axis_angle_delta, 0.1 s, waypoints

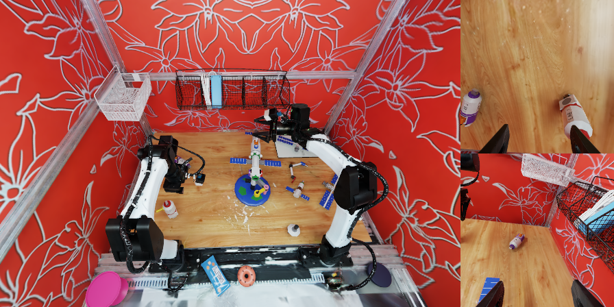R 447 -36 319, 25 96 -16, 94 -20 27, 68. L 248 277 189, 12 -14 -98, -98 13 -14, 61. Camera -148 96 863, 64 -2 -77, -3 -100 1

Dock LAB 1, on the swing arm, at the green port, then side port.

right position: 0.2 3.5 0.8; rotation: 0.53 -0.62 0.58 5.5; gripper: 6.8
left position: 0.7 -0.9 1.1; rotation: -0.90 0.20 0.38 8.7; gripper: 6.2
